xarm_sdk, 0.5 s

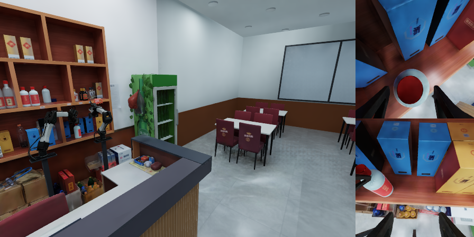R 247 -310 268, 79 3 -61, 4 -100 0, 62. L 353 -147 198, 60 -43 -67, -58 -82 1, 62. Camera -2008 660 786, 61 -76 -24, -78 -62 0
right.set_servo_cartesian([247.0, -310.0, 268.1, -179.8, -52.6, 1.9])
right.set_gripper_position(561)
left.set_servo_cartesian([353.1, -147.4, 197.8, 178.9, -47.7, -34.4])
left.set_gripper_position(562)

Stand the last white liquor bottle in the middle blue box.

right.set_servo_cartesian([248.9, -310.0, 270.9, -179.8, -53.4, 2.0])
right.set_gripper_position(564)
left.set_servo_cartesian([363.4, -153.3, 188.8, 179.3, -46.2, -34.9])
left.set_gripper_position(565)
